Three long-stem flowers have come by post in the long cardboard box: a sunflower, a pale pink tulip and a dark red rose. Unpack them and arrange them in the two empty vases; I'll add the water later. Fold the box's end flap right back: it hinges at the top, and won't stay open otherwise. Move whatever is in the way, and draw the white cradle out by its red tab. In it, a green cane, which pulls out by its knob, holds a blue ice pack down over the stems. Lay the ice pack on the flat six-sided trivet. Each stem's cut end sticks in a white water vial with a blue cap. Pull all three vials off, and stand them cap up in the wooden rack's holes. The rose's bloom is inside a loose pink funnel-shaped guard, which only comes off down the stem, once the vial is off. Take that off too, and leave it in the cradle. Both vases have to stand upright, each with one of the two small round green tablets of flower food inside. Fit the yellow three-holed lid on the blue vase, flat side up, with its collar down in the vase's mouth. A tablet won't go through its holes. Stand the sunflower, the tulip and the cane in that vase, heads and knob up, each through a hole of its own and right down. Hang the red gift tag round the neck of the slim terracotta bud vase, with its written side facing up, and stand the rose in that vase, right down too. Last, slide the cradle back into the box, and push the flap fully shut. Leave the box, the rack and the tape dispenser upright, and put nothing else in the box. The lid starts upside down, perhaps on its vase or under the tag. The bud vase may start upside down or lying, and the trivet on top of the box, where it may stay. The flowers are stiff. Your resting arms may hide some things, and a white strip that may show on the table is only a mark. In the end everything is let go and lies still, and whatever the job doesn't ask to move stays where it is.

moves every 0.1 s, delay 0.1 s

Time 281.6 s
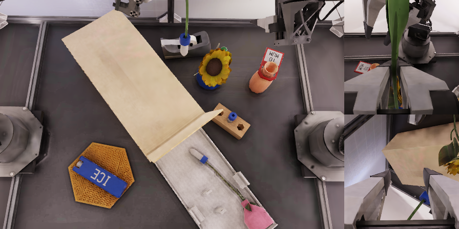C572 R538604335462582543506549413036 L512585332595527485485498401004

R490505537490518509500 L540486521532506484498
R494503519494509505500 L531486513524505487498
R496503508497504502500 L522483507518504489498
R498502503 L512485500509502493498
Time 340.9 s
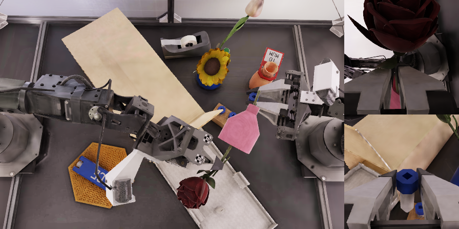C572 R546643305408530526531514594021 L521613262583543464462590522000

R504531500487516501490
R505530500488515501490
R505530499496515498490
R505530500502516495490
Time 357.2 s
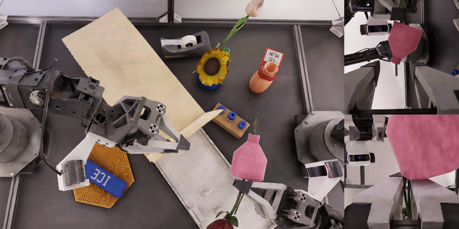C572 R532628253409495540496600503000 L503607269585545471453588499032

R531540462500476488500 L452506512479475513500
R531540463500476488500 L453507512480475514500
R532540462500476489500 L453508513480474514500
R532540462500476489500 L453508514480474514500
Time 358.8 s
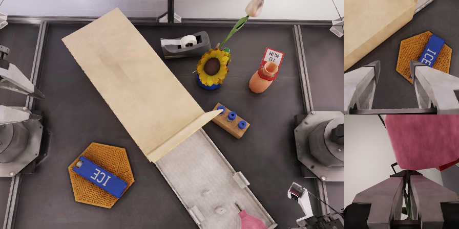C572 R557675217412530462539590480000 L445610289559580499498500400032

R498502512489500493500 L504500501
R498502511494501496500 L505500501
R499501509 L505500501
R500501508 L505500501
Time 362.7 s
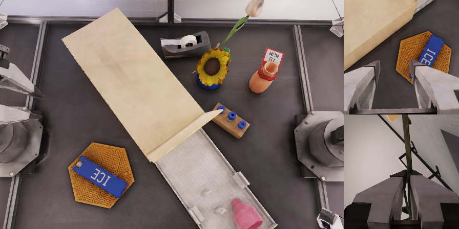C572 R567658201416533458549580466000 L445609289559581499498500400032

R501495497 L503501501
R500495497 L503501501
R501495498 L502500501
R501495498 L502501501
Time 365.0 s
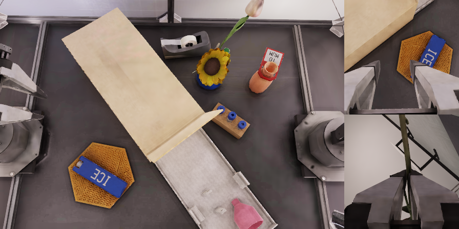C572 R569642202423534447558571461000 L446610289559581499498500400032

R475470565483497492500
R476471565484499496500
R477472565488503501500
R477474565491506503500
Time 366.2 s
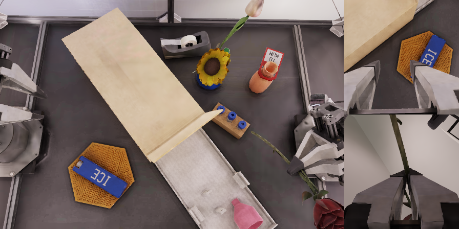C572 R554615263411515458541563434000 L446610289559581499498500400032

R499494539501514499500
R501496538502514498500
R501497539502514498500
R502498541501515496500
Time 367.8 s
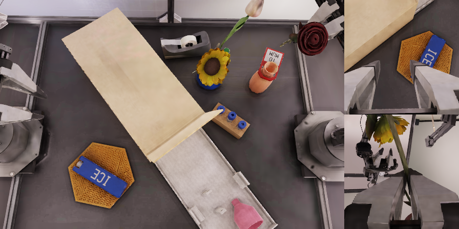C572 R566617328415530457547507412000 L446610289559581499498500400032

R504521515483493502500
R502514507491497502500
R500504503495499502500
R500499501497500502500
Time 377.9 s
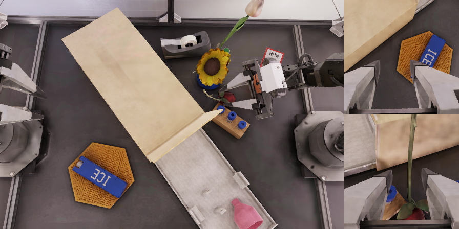C572 R536667315413549489477482596032 L446610289559581499498500400032

R477504503
R479503503
R484499504501500502500
R489496505
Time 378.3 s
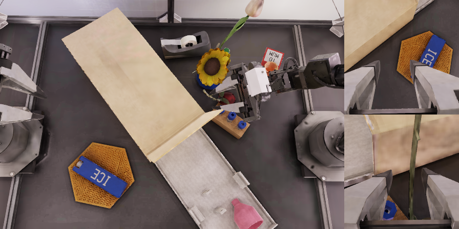C572 R529671314414549488477483596032 L446610289559581499498500400032

R493494505
R495494505
R498496503
R500498503
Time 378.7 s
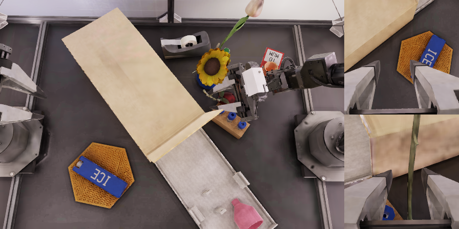C572 R529670314413549488477483596032 L446610289559581499498500400032

R500497502
R500498502
R500498502
R500498502
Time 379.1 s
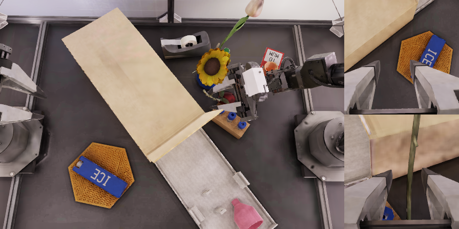C572 R528670314413548488477482596032 L446610289559581499498500400032

R500499502
R500499502
R500499502
R501498502
R501498502
R501498502
R501498502
R500498502
hold
R500498501
hold
R500498501500501500468
R500498501500501500468
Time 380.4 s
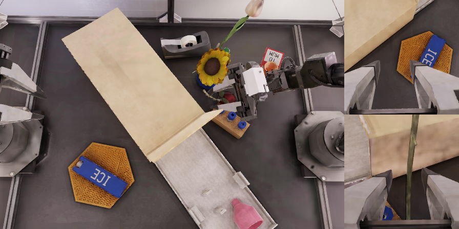C572 R528670315413548489477482596018 L446610289559581499498500400032

R500498501500501500482
hold
hold
hold
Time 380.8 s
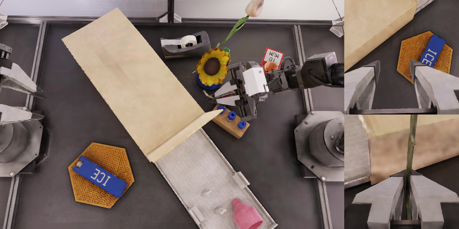C572 R529670315413548489477481596000 L446610289559581499498500400032

hold
hold
hold
hold
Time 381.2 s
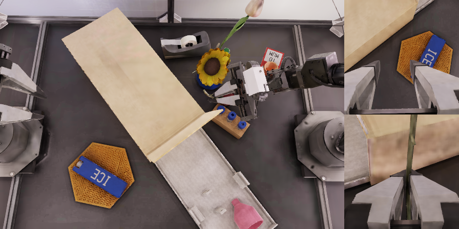C572 R529670315413548489478482596000 L446610289559581499498500400032

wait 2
R504496499501493499500
R508492499502486498500
R509486502504482498500
R509483505505480499500
R515477501505484502500
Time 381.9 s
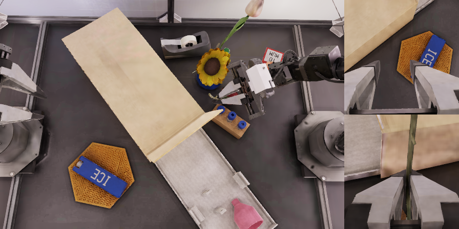C572 R532668313417551476463482591000 L446610289559581499498500400032

R520471498505490504500
R524466495504498507500
R527465491503504509500
R530466490501508510500
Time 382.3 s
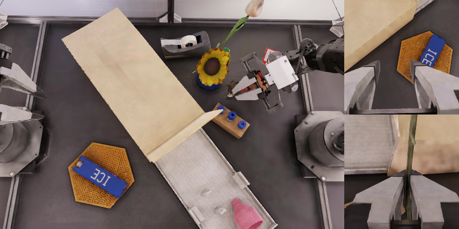C572 R540655311416547472456474586000 L446610289559581499498500400032

R530466490500510510500
R531467493490510503500
R531467495480510497500
R528472499473508491500
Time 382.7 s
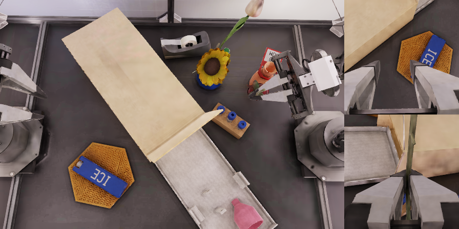C572 R552643306411539478469482593000 L446610289559581499498500400032

R523474503472506489500
R520476506471505488500
R520476507470505487500
R520475507470504487500
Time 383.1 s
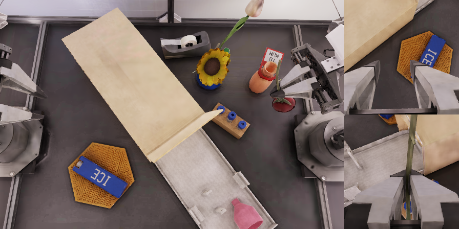C572 R560636305415541469477524594000 L446610289559581499498500400032

R520475507469504487500
R520475508469504488500
R519475508470505488500
R518477509470505488500
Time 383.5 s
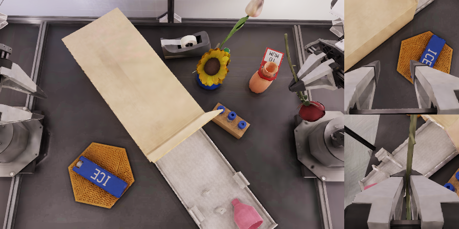C572 R568628305419539457489563577000 L446610289559581499498500400032

R517478510470505488500
R514480512470505488500
R512481513470505488500
R510484515470505488500
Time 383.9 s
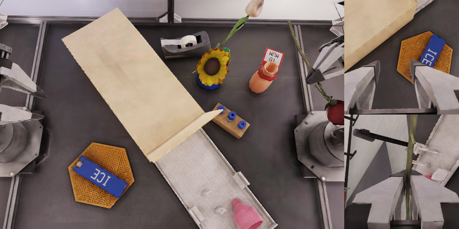C572 R573622306422533447507589545000 L446610289559581499498500400032

R508485516470505489500
R505487518470505489500
R503489519470505489500
R501491520471505489500
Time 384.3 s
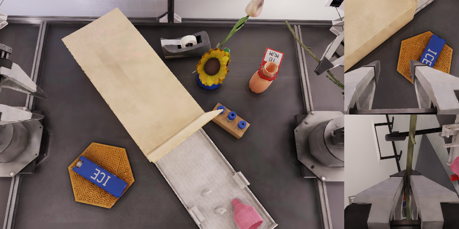C572 R576618309423522440524597505000 L446610289559581499498500400032

R499493521470505489500
R496495523470506489500
R494496524471506489500
R492498525471506489500
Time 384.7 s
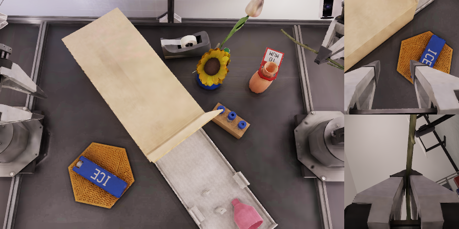C572 R575617314422512439537588469000 L446610289559581499498500400032

R491499525471505489500
R491499525471505489500
R491500525471506489500
R491500525471506489500
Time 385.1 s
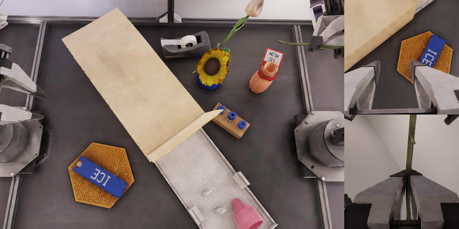C572 R573616321418500442546561436000 L446610289559581499498500400032

R490500525471506489500
R490504524471506489500
R491509524472506489500
R494518518482504493500
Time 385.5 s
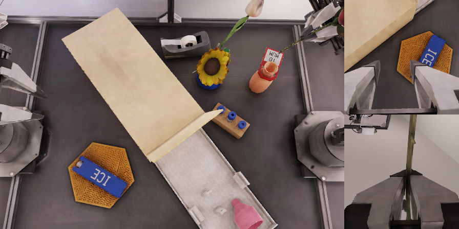C572 R570617329413491451547520414000 L446610289559581499498500400032

R496525511490502497500
R498519505495501499500
R499510502
R499504501
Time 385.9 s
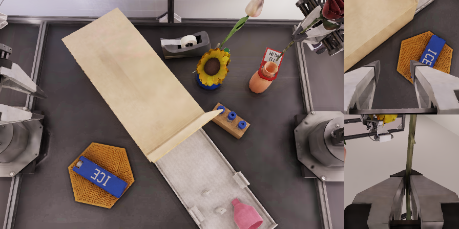C572 R569623332412489453546510412000 L446610289559581499498500400032

R499502501
R499502501
hold
hold
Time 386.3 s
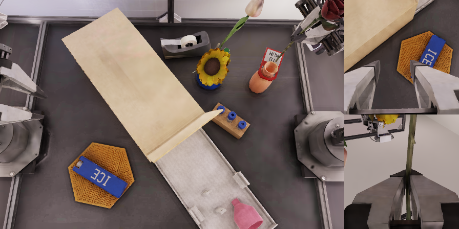C572 R569623332412489453546510412000 L446610289559581499498500400032

hold
hold
hold
hold
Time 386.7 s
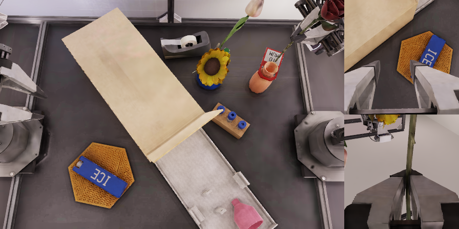C572 R569624332412489453546510412000 L446610289559581499498500400032

hold
R499502497
R497504493
R496505490
R496505490
R497502493
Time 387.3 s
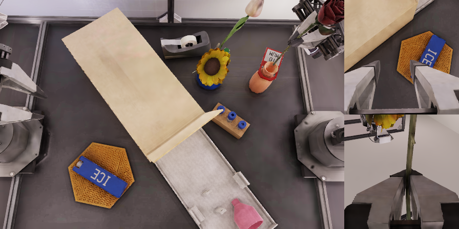C572 R568626330412488454545509411000 L446610289559581499498500400032

R499500496
R500498498
R500498498
R500498498
R500498498
R500498499
R500498499
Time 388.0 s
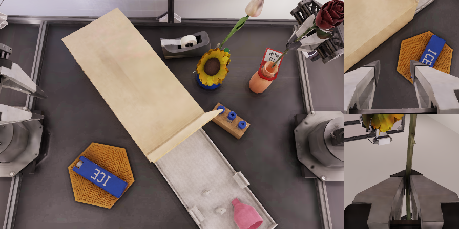C572 R567626329412488454545509411000 L446610289559581499498500400032

hold
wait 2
R502502503
R504504507502501500500
R505507508
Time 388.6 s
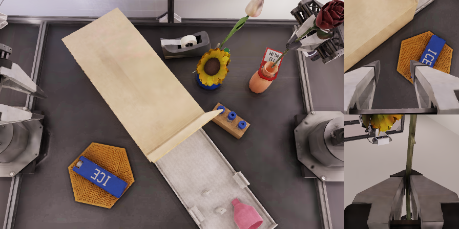C572 R567626329412489453546510412000 L446610289559581499498500400032

R505508509
R505508509
R505509509
R505510506500500500500
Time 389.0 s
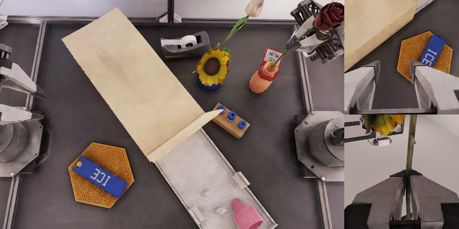C572 R568629330412489454545511412000 L446610289559581499498500400032

R504511504499500500500
R503511503
R503511503
R502508502
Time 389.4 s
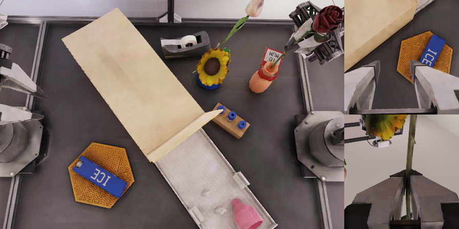C572 R569632331412489453546511412000 L446610289559581499498500400032

R501504500
R501502500
R502501500
R502501501
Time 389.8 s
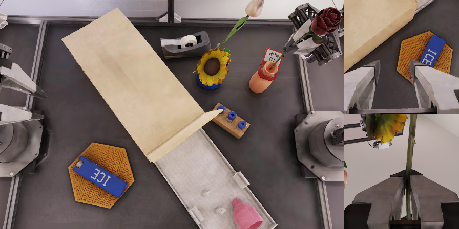C572 R569633331412489453546511412000 L446610289559581499498500400032

R502501501
R502501501
R502501501
R502501501
R502501501
R502501501
R502501501
R502501501
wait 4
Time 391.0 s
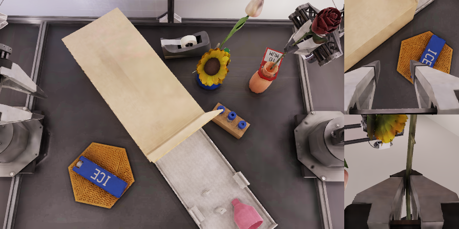C572 R569633331412489454545510411000 L446610289559581499498500400032

hold
R497510498502499499500
R495519496503499498500
R494526496504499497500
R495528495504499497500
R496529496504499497500
